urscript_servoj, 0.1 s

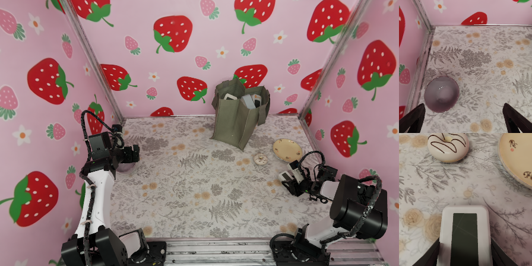R joints -30 89 27 -1 -38 -48, 289 -353 19, 61 35 -71, 47 -88 -3, 51. L joints 18 68 58 -33 13 12, 339 377 229, 76 0 -65, 0 -100 0, 95. Camera -135 56 886, 65 2 -76, 0 -100 -2
servoj([-0.5171, 1.5508, 0.4668, -0.0226, -0.6597, -0.8422]) # right
rq_move(118) # right
servoj([0.3058, 1.1794, 1.0079, -0.5686, 0.2250, 0.2147]) # left
rq_move(0) # left

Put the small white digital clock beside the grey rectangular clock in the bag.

servoj([-0.5151, 1.5488, 0.4631, 0.0009, -0.6392, -0.8321]) # right
rq_move(228) # right
